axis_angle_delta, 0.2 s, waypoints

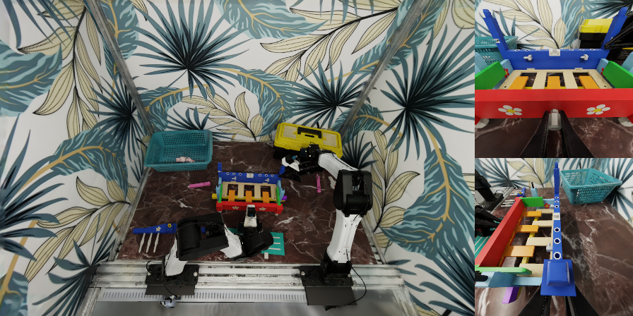R 415 -161 119, 4 86 -50, 100 -4 0, 18. L 243 -2 68, 97 -2 -23, -2 -100 -1, 17. Camera -114 68 893, 63 -1 -78, 0 -100 2

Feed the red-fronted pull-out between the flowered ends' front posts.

right position: 0.0 0.0 0.0; rotation: 0.76 0.65 -0.07 0.1; gripper: 0.0
left position: 0.0 -0.2 0.1; rotation: -0.83 -0.01 -0.55 0.6; gripper: 0.0
